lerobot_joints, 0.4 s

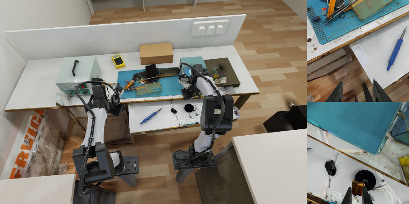R joints -6 94 69 -50 -10 -30, 349 -211 112, 28 16 -95, 43 -90 -2, 13. L joints 7 67 49 -43 22 30, 289 177 155, 50 -31 -81, -49 -87 2, 41. Camera -192 17 910, 55 -3 -84, -9 -100 -2
{"right_j1.pos": -6.3, "right_j2.pos": 93.9, "right_j3.pos": 68.6, "right_j4.pos": -49.6, "right_j5.pos": -10.5, "right_j6.pos": -30.1, "right_grip.pos": 14, "left_j1.pos": 6.7, "left_j2.pos": 67.2, "left_j3.pos": 49.3, "left_j4.pos": -42.8, "left_j5.pos": 21.6, "left_j6.pos": 30.3, "left_grip.pos": 45}

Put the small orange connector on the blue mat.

{"right_j1.pos": 6.5, "right_j2.pos": 97.8, "right_j3.pos": 75.4, "right_j4.pos": -49.0, "right_j5.pos": 1.7, "right_j6.pos": 4.2, "right_grip.pos": 0, "left_j1.pos": 7.9, "left_j2.pos": 68.3, "left_j3.pos": 52.0, "left_j4.pos": -44.5, "left_j5.pos": 19.9, "left_j6.pos": 29.7, "left_grip.pos": 46}
